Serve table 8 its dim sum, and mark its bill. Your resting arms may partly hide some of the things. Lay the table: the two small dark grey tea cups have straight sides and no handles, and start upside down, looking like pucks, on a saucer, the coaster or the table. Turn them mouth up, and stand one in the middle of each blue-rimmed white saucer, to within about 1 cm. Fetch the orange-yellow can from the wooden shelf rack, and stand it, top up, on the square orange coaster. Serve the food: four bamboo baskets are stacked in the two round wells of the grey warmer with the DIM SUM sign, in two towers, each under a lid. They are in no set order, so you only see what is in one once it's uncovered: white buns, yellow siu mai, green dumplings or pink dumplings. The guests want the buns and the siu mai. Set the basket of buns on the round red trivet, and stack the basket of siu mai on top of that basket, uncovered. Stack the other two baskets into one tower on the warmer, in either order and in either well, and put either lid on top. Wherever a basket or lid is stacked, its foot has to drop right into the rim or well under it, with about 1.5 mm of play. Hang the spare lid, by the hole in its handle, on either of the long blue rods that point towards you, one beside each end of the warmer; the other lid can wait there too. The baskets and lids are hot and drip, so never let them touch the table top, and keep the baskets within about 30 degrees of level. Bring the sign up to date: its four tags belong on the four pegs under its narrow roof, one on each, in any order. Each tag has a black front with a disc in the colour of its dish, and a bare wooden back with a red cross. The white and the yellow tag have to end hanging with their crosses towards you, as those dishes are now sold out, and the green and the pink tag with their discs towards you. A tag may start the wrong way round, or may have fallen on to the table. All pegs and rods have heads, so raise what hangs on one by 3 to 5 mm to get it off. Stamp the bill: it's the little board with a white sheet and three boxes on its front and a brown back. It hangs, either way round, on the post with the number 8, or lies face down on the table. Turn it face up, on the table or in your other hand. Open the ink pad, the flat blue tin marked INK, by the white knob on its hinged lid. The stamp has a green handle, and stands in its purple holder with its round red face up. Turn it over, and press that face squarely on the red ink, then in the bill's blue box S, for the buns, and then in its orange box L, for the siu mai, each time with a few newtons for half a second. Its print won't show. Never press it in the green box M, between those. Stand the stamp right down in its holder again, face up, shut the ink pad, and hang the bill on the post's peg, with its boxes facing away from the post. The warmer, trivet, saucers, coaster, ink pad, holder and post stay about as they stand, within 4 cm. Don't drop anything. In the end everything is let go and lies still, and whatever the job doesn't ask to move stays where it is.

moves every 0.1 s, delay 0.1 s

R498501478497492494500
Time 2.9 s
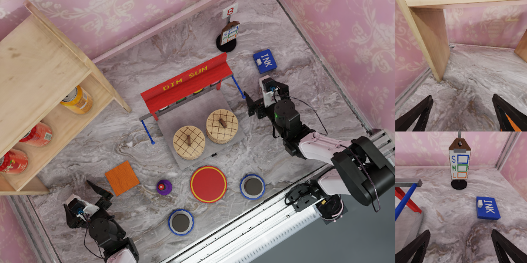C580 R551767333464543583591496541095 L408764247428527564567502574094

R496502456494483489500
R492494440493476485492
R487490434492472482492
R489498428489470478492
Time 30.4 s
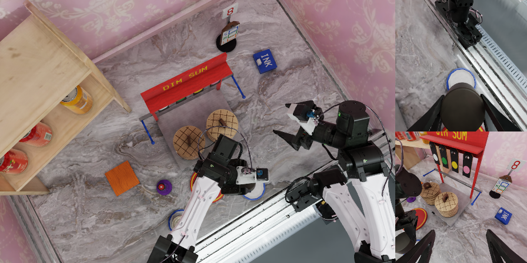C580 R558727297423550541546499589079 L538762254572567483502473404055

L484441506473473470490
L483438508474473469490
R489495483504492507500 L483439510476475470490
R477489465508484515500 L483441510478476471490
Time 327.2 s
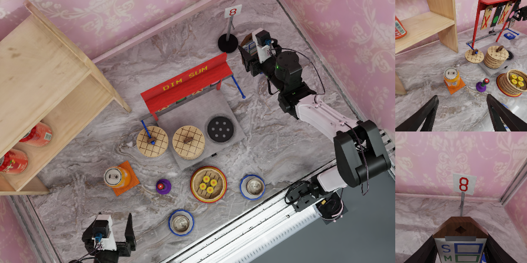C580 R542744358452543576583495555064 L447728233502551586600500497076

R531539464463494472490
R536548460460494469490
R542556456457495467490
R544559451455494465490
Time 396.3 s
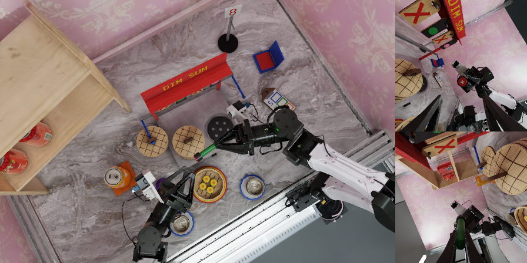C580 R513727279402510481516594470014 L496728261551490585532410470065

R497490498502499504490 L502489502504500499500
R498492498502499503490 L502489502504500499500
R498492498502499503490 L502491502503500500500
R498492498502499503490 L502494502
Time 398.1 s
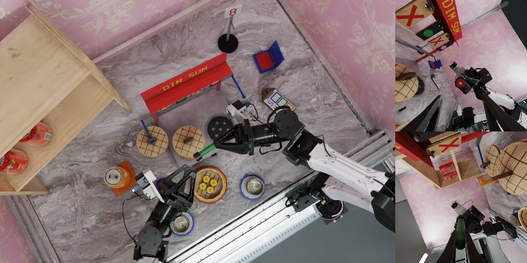C580 R513726278402509481514594470014 L496725262551488585532411468065

R499495499
R499495500
R499495500
R499495500 L507496511501501499500
R499495500 L514494522501501498500
R499495500 L516496526
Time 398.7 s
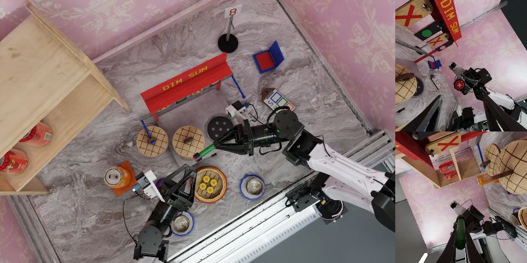C580 R513726278402509481515594470014 L499724265552487584531411467065

R499495500 L512500523
R499495500 L507501516
R499495501 L505501514
R499496501 L502502509
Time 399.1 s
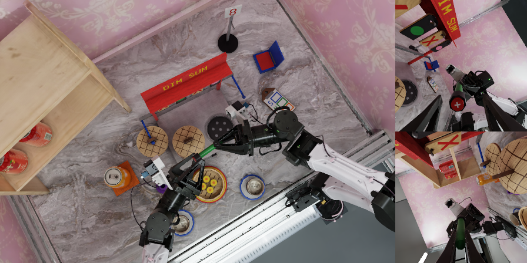C580 R513726278402509480514594470014 L503723271553487584530411467065

R500496501 L500503505
R500496501 L499504502499500499460
R500496501 L499504501499500500460
R500496501 L499504501499500500463
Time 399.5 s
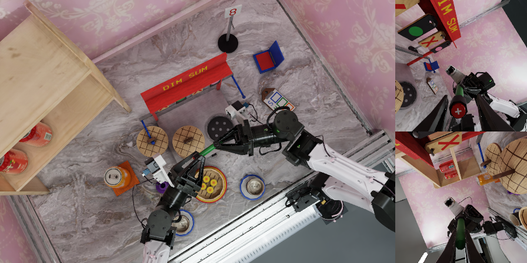C580 R513725278402508480514595471014 L503723272551487585531410468026

R500498501 L500502501500501499483
L500502500500501499487
L500502500500501499488
L500502500500501499488
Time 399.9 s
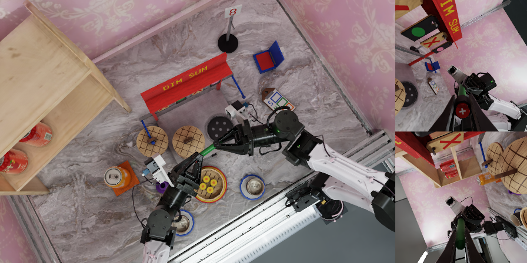C580 R513725278402508480514595471014 L503724272551487585531410468022

hold
hold
L500502500
L501502500
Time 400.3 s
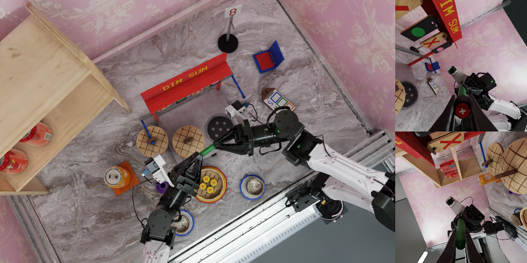C580 R513725278402508480514595471014 L503724272551487585531410468022

L501502500
hold
hold
hold
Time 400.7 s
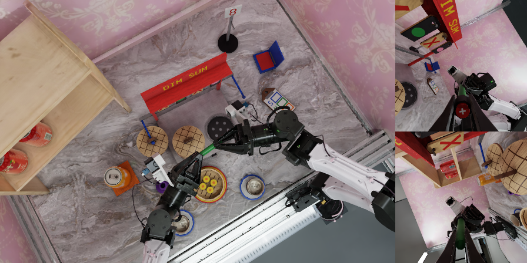C580 R513725278402508480514595471014 L503724272551487585530410468022

R500499499500499501526
R500499500500500501526
R500499500501500501520
hold
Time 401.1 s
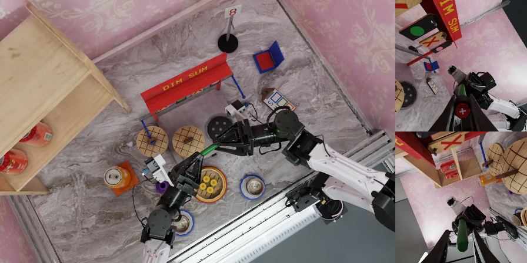C580 R513724278402508481513595470038 L503724272552486584529410467022

R519501503502499500500 L490509487496500506490
R538501506503499499500 L481516474493501510490
R545498508512499497500 L477515473491502517490
R542500505520497495500 L479514480489503522490
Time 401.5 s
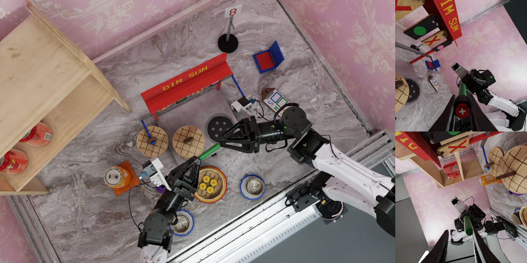C580 R521720283401506485510596475038 L498724267553490584534411469022

R531512501525495489505 L486520487485505526490
R525520503527495486505 L488526489482506528490
R525526502529496483507 L487530487479505530490
R527529501531496483500 L486534485478505531490
